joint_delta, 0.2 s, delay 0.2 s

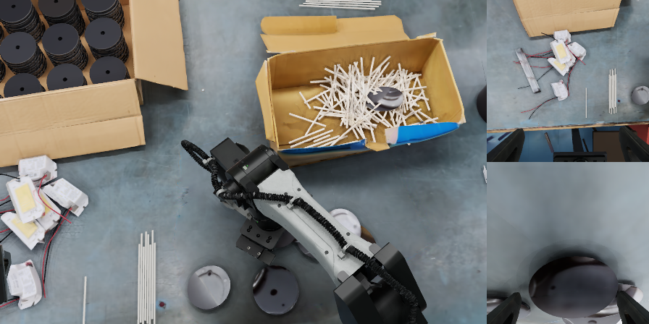R joints 37 145 126 -83 6 -17, 356 -61 20, -12 -22 -97, 82 -57 3, 93. L joints 13 77 97 -85 6 12, 268 355 311, 44 -1 -90, 1 -100 2, 94. Camera 119 14 1071, 33 -1 -94, -4 -100 0

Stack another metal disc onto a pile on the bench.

R500489489535499500501
